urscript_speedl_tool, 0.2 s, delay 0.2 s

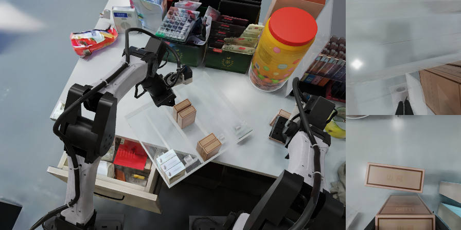R 339 778 308, 19 88 43, 92 -1 -40, 54. L -6 816 423, 45 89 -9, 38 -28 -88, 0. Camera 860, 0 91 42, 100 0 0

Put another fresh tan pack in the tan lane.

speedl(in_tool([0.097, -0.011, -0.172, -0.04, 0.16, -0.01]), a=5) # right
rq_move(137) # right
speedl(in_tool([0.000, 0.000, 0.000, 0.01, -0.01, 0.00]), a=5) # left
rq_move(255) # left
